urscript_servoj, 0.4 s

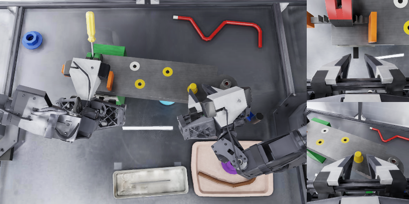R joints 23 -1 34 -65 79 121, 54 -123 196, 83 30 -46, 35 -94 2, 28. L joints -10 2 23 28 68 -104, 37 114 136, 43 -6 -90, -12 -99 1, 29. Camera -151 -22 794, 29 1 -96, 0 -100 -1
servoj([0.4057, -0.0149, 0.5969, -1.1330, 1.3780, 2.1062]) # right
rq_move(129) # right
servoj([-0.1735, 0.0304, 0.3981, 0.4945, 1.1914, -1.8120]) # left
rq_move(126) # left

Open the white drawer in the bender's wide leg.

servoj([0.4151, -0.0256, 0.5820, -1.1344, 1.3806, 2.1005]) # right
rq_move(132) # right
servoj([-0.1519, 0.0451, 0.4295, 0.5053, 1.1590, -1.8123]) # left
rq_move(133) # left
